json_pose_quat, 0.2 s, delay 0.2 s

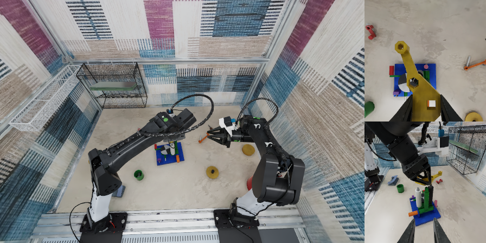R 307 -193 253, 17 97 -15, 98 -17 -1, 23. L 342 -21 208, 51 5 -86, 15 -99 4, 34. Camera -45 -60 794, 62 -1 -78, -3 -100 -1
{"right": {"position": [0.307, -0.193, 0.253], "rotation": [0.422, -0.582, -0.484, -0.498], "gripper": 0.023}, "left": {"position": [0.342, -0.021, 0.208], "rotation": [0.003, -0.961, -0.077, -0.266], "gripper": 0.034}}

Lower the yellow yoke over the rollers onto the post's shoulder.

{"right": {"rotation": [0.423, -0.582, -0.484, -0.499], "gripper": 0.024}, "left": {"position": [0.342, -0.022, 0.204], "rotation": [0.007, -0.963, -0.075, -0.259], "gripper": 0.000}}
